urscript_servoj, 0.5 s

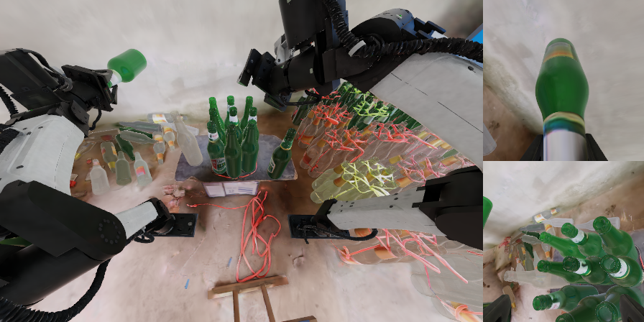R joints 46 76 91 -49 8 51, 281 -28 590, 67 48 -56, 9 -80 -59, 93. L joints 35 61 54 0 34 -70, 344 405 583, 99 1 -10, 10 -28 95, 35. Camera -84 4 784, 56 1 -83, 1 -100 0
servoj([0.7973, 1.3306, 1.5925, -0.8625, 0.1433, 0.8865]) # right
rq_move(3) # right
servoj([0.6113, 1.0666, 0.9488, -0.0074, 0.5926, -1.2147]) # left
rq_move(160) # left

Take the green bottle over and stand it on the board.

servoj([0.8742, 1.4004, 1.5857, -0.6336, 0.2439, 1.1955]) # right
rq_move(1) # right
servoj([0.4826, 0.9753, 0.9482, -0.0297, 0.7141, -1.3752]) # left
rq_move(255) # left
